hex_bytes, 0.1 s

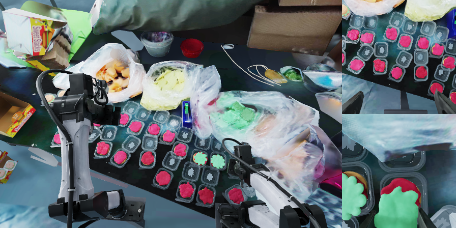R 309 910 305, 14 91 40, 96 -3 -26, 50. L -238 613 394, 4 88 47, 100 0 -8, 92. Camera 975, 0 83 55, 100 0 0

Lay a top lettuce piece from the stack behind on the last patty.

8008008007FF7F38047C1800800800800800800000
